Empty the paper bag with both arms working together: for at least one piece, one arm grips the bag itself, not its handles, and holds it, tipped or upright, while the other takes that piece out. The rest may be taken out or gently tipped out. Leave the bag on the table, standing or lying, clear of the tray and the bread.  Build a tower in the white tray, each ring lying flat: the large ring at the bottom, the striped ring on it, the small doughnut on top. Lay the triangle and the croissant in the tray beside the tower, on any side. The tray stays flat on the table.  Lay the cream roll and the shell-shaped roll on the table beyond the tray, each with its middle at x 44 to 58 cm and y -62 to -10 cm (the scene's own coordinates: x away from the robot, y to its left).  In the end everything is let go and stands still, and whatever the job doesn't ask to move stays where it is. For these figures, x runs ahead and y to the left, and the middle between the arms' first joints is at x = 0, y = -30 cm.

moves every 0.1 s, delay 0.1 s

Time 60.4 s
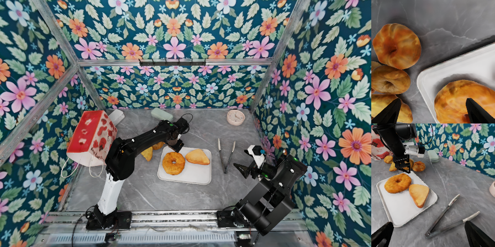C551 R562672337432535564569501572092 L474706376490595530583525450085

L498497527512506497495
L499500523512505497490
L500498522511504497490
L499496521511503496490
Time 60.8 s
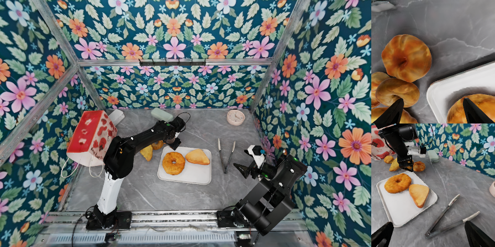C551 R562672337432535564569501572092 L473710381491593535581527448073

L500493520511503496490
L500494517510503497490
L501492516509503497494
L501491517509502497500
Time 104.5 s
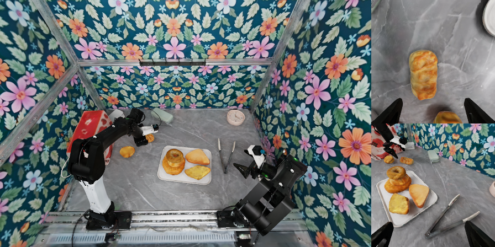C551 R562672337432535564569501572092 L433704385510595531538525411081

L491503510504496502500
L490503509504496502500
L489503509504496502500
L492501508503497502500
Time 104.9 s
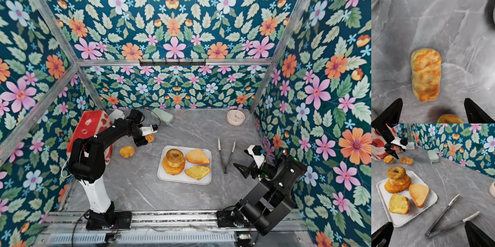C551 R562672337432535564569501572092 L432706386509594532539527412081

L494499507503497501500
L495497506503498501500
L495495506503498501500
L496495506503498501500
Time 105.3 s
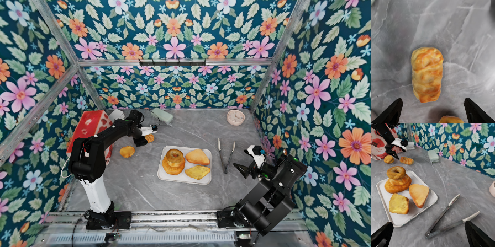C551 R562672337432535564569501572092 L431707386508594533539527412081

L496496505503498501500
L497496505503498501500
L497496503
L498497502
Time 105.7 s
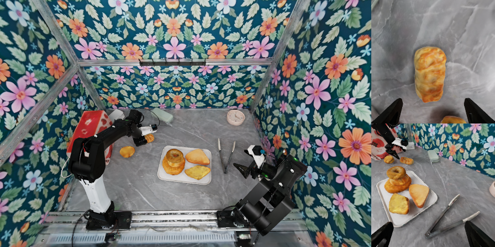C551 R562672337432535564569501572092 L431707387507594535540529413081

L499497500
L500497500
L500497500
L500497500
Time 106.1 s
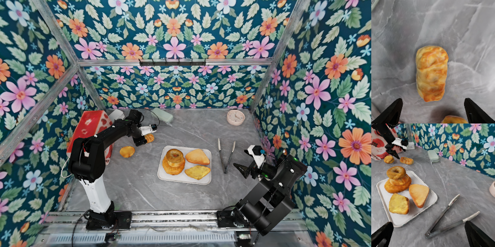C551 R562672337432535564569501572092 L430707388507593535540529413081

L500497500
L500498500
L500498500
L500498500
L501498500
L501497500
L501510505
L502522510500501501500
L502531513
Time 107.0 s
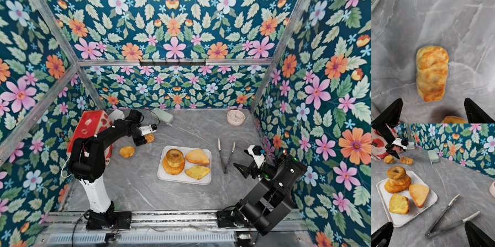C551 R562672337432535564569501572092 L430707388507593536541531414081

L502539515499502501500
L502539512498502501500
L502534510
L502529509
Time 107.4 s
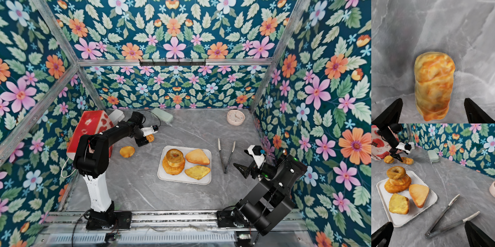C551 R562672337432535564569501572092 L431715392507593536541530414081

L502528509
L502524505
L501520503498502501500
L501514501498502501495
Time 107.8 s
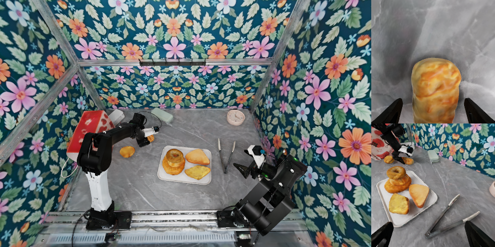C551 R562672337432535564569501572092 L431719394507593537541531414081

L500513501498502501495
L500514500498502501490
L500513500498502501490
L500512499498502501490
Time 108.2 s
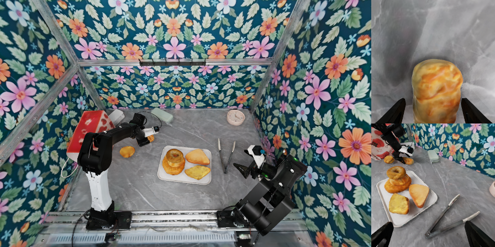C551 R562672337432535564569501572092 L431720394507593537540531414068

L500508499498501501490
L500505499499501501490
L500505499499500501490
L500504499499500501490
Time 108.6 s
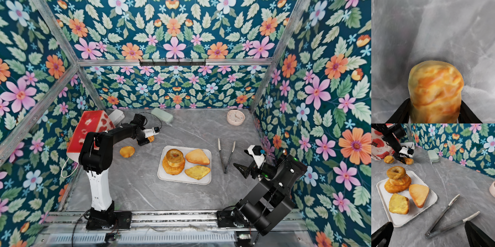C551 R562672337432535564569501572092 L431721394507593536539531413055

L500504499499500501490
L500503499499500501490
L500503499499500500495
L500503499499500500495
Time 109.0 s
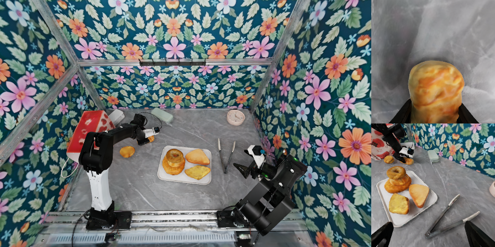C551 R562672337432535564569501572092 L431721394507593536539531413052

L508494500499500500495
L515485501499500500505
L521477501
L526469501
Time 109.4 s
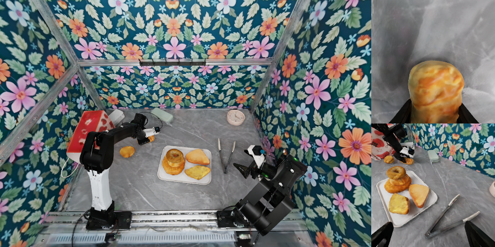C551 R562672337432535564569501572092 L433721395506594535539530413052

L520471501
L511477501
L502485499
L501487499
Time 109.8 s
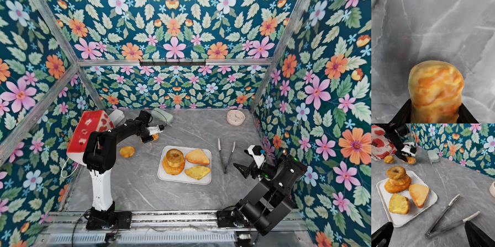C551 R562672337432535564569501572092 L438717395506594534537529412052

L501486501
L502485503502498499500
L502486504503499499500
L501487504503500499500
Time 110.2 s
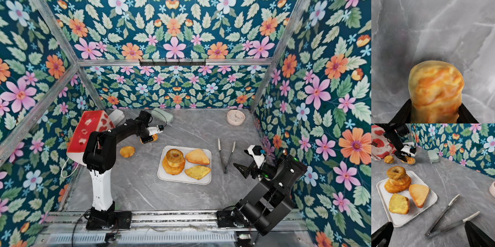C551 R562672337432535564569501572092 L438716395506594533539528412052

L501490502
L501491502
L501491502
L500493501
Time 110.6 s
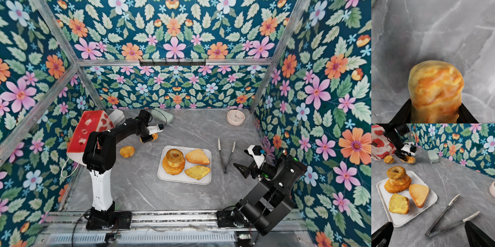C551 R562672337432535564569501572092 L438715395506594534539529413052

L500495501
hold
hold
hold
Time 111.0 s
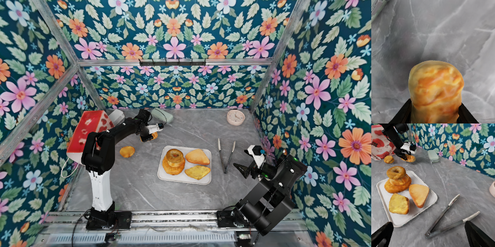C551 R562672337432535564569501572092 L438713396506593535539530413052

L500502500
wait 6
L515503502500502500500
L530504503501504500500
L538506504501505500500
L544513503499506500500
L542520502497505500500
L536522502497503500500
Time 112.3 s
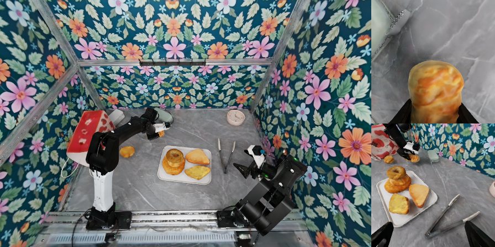C551 R562672337432535564569501572092 L452711398511592539531534411052

L537520501497503500500
L539519501497503501500
L538518502498503501500
L533520500497503501500
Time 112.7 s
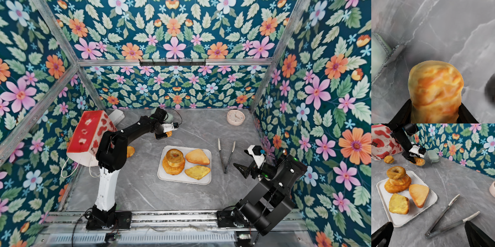C551 R562672337432535564569501572092 L465712400514591539526534410052

L525522498496502501500
L518522499496501501500
L515522499497500501500
L512521497497500502500
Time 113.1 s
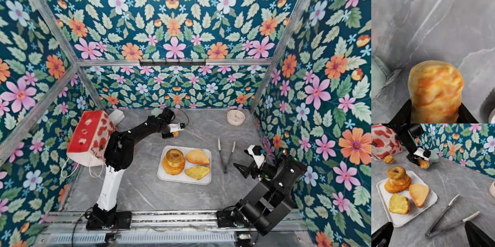C551 R562672337432535564569501572092 L473714401516591538522535409052

L509522497497499501500
L505523497497499501500
L502525498497498501500
L502526498497498501500
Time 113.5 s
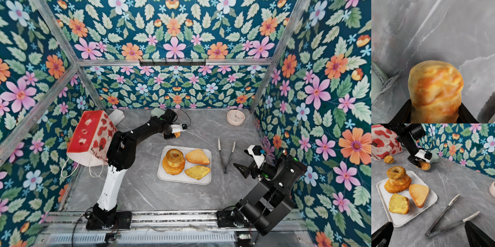C551 R562672337432535564569501572092 L475715401516591538521534408052

L502528498497498501500
L502527498497498501500
L502524498498498501500
L501522498
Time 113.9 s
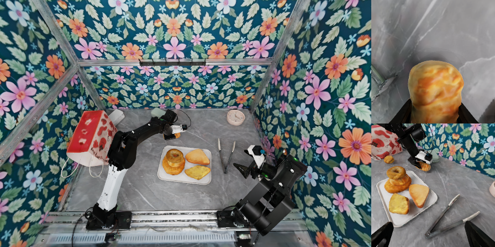C551 R562672337432535564569501572092 L475717401516592537521534408052

L501520498498498501522
L501521497497498501522
L501521496497498501514
L501519496497499501500
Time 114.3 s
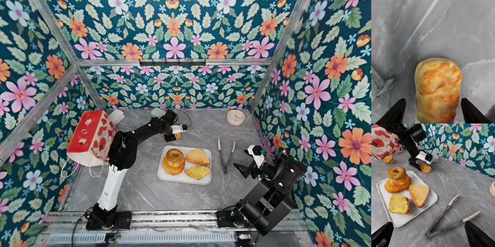C551 R562672337432535564569501572092 L475719401515592537522533408073

L500513497
L499507497
L499507497
L498507497
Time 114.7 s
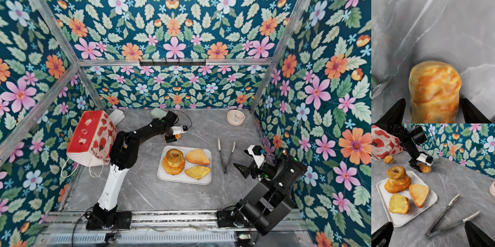C551 R562672337432535564569501572092 L475720401515591537523533409073

L498507496
L498507496
L498507497
L498507496
L498507496
L498507497
L498507496
L498507497
L498507496
L498507496
L498507497
L498491497
L498475496
L495457495498501503510
L494439496498502504510
L484440493500502503506
L471452486501503503500
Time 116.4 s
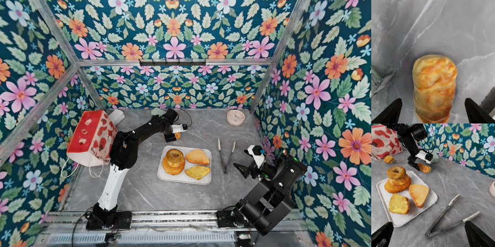C551 R562672337432535564569501572092 L475712401513593534522531407083

L463467480499503504500
L459466481501503503500
L458461489505503501500
L458461489506503500500
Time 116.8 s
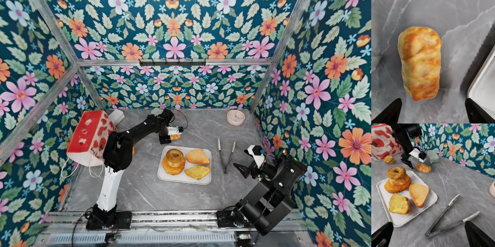C551 R562672337432535564569501572092 L463713391507596525518524405083

L460461491507504500500
L462462493508504499500
L462466492508504500500
L461467490507505500500
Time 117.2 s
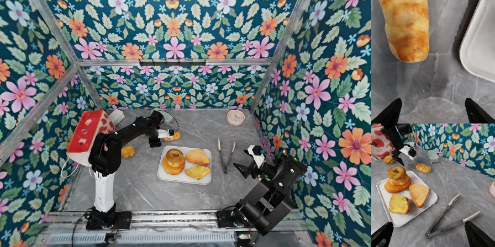C551 R562672337432535564569501572092 L449711384504597524517523404083

L462468490507505500500
L462469490507505500500
L462470490507505500505
L463471489506505500505
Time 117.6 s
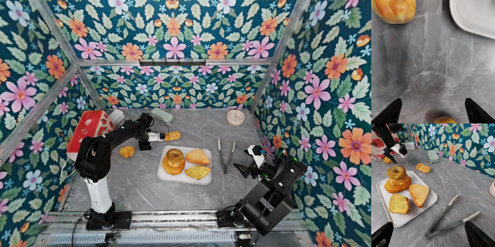C551 R562672337432535564569501572092 L436710378502597524514523404085

L463473489506505500500
L463474487506506500500
L463475486505506500500
L465475488505506500500
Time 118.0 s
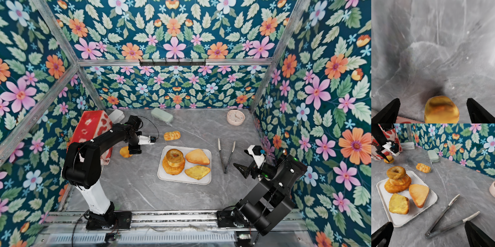C551 R562672337432535564569501572092 L424709371500597522512522403087

L476476494506505500500
L480478494505505500500
L484479494505505500500
L483479494505505500500
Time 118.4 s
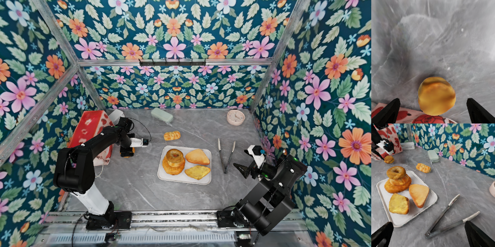C551 R562672337432535564569501572092 L416708368499597522510522403087

L484479495505504499500
L487479497505504499500
L490480498505503499500
L491480498505503499500
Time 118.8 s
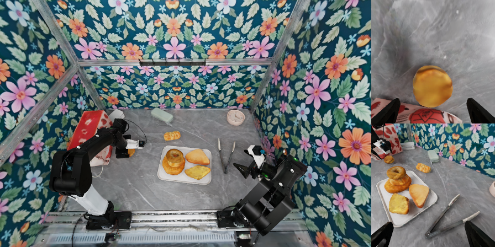C551 R562672337432535564569501572092 L411708366498598522508522403087

L492480498505503499500
L491480498505503499500
L492480498505502499500
L495480499505502499500
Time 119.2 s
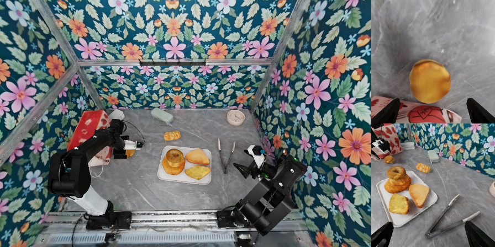C551 R562672337432535564569501572092 L409708364498598522507522403087

L497480501505502499500
L499481502505502499500
L499481501505502499500
L499481501505501498500
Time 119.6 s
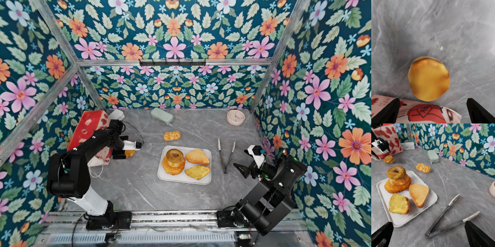C551 R562672337432535564569501572092 L408707364498598522507522403087

L499481502505501498500
L499483501504501499500
L500489501
L500495500
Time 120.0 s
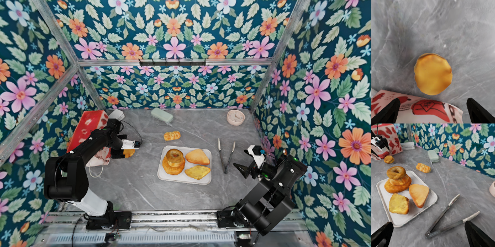C551 R562672337432535564569501572092 L408703364499597526506526404087

L500497502
L500497503
L500497504
L500498504
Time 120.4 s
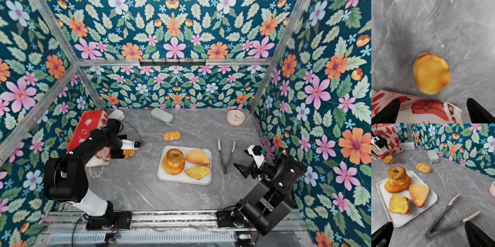C551 R562672337432535564569501572092 L408703364499597526506526403087

L500499502
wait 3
L501513504500501500500
L503526507500502500500
L504536509500503500500
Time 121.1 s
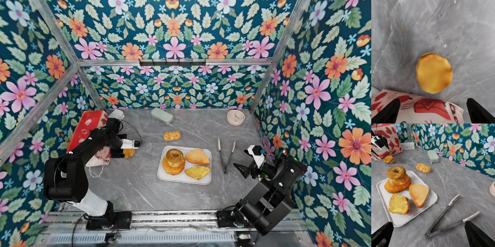C551 R562672337432535564569501572092 L408703366499596528505528404087

L504544507498503500500
L504539505498503500500
L503531506
L503527505
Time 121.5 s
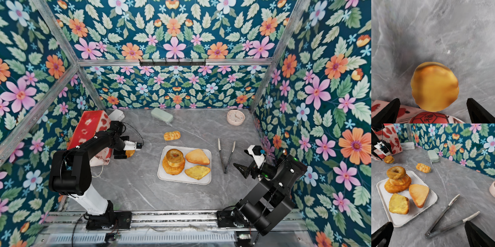C551 R562672337432535564569501572092 L408713368499597526504526404087

L503527503
L503523500
L503518497
L502513496499501500495
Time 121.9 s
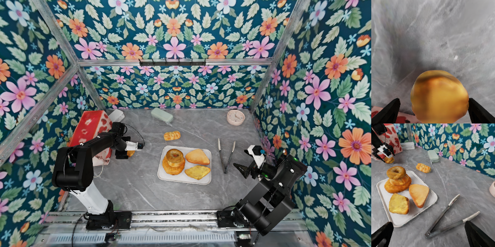C551 R562672337432535564569501572092 L408716370499596528504528404087

L502513495498501500495
L502513494498501500490
L502513493498501500490
L502511494498501500490
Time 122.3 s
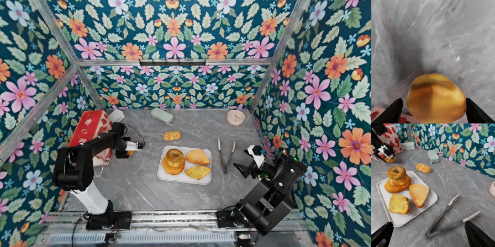C551 R562672337432535564569501572092 L408718370499596528504528404075

L502507496498501500490
L501503499499501500490
L502501499499501500490
L501501499499500500490
